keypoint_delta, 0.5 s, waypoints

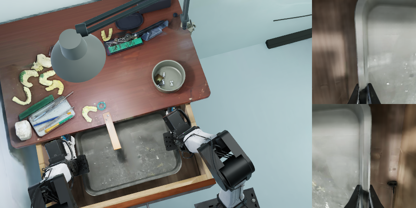R 64 1416 308, -20 96 19, 96 15 24, 15. L -273 1421 216, 15 95 26, 95 -21 22, 14. Camera 1354, 0 95 30, 100 0 0

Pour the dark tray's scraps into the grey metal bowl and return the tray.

R495554475504498513476494507 L497548478473499513499493519
